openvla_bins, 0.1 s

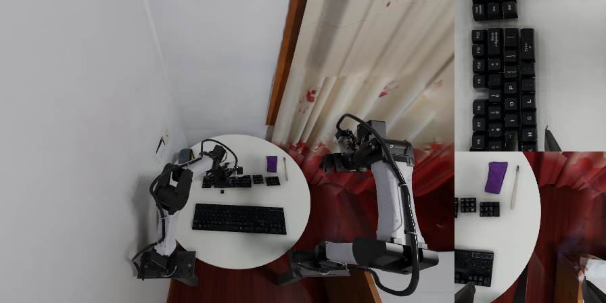R 407 55 686, -1 23 97, 100 -4 2, 92. L 15 164 959, 51 56 65, -1 76 -65, 21. Camera 883, -2 -65 -76

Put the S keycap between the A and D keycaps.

128 128 128 128 128 128 255 131 128 129 128 128 128 58
